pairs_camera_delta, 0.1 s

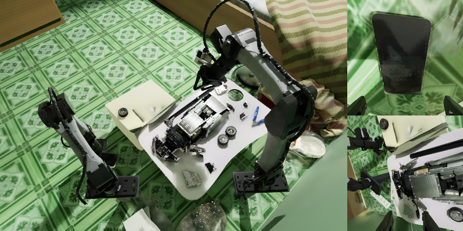R 99 -106 771, -53 49 69, 78 -3 62, 38. L -389 215 1104, 4 51 86, 11 -85 51, 93. Camera 1121, -3 -51 -86

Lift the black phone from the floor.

R: position x=+0 y=+0 z=+0 rotation rx=-0.1 ry=+0.0 rz=+0.0 grip=-1 | L: position x=+1 y=+11 z=+11 rotation rx=+0.2 ry=+0.0 rz=+0.6 grip=+1
